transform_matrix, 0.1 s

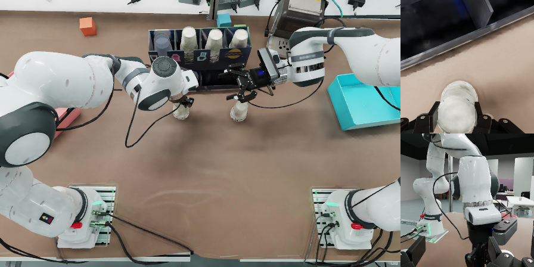R 397 -13 281, -29 96 0, 96 29 0, 87. L 424 149 95, 15 -7 -99, -37 -93 1, 51. Camera -34 79 1033, 32 -2 -95, 0 -100 2
right matrix: 0.004 0.957 -0.291 0.397 0.001 0.291 0.957 -0.013 1.000 -0.004 0.000 0.281; gripper: 0.087
left matrix: 0.917 -0.367 0.154 0.424 -0.361 -0.930 -0.071 0.149 0.170 0.009 -0.985 0.095; gripper: 0.051

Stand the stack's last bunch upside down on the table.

right gripper: 0.088
left matrix: 0.917 -0.367 0.155 0.419 -0.362 -0.930 -0.063 0.151 0.167 0.002 -0.986 0.088; gripper: 0.079
